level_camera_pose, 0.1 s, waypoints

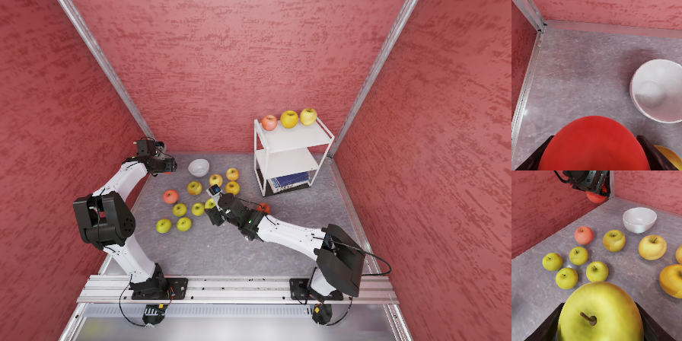R -170 611 318, -72 46 52, 64 15 75, 63. L -452 643 561, -9 77 63, 99 2 11, 72. Camera 799, 1 77 64, 100 -1 0
R457653330428546552564515575063 L387661390491577563599502511072

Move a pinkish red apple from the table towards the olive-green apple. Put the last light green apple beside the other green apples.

R447665327424546546557512581022 L374671395488582557598500521033
